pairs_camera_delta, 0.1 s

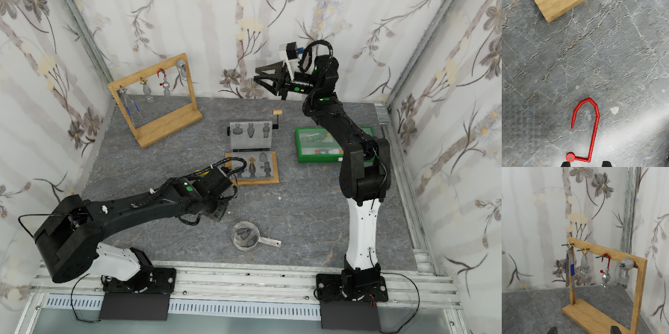R 24 -264 822, -98 -19 0, 16 -84 52, 31. L -108 125 898, 17 21 96, 88 40 -24, 19. Camera 903, 1 -53 -85

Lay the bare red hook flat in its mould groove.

R: position x=+0 y=+0 z=+0 rotation rx=-0.1 ry=+0.0 rz=+0.0 grip=-1 | L: position x=+0 y=+6 z=-7 rotation rx=+3.3 ry=+5.4 rz=+4.3 grip=+1
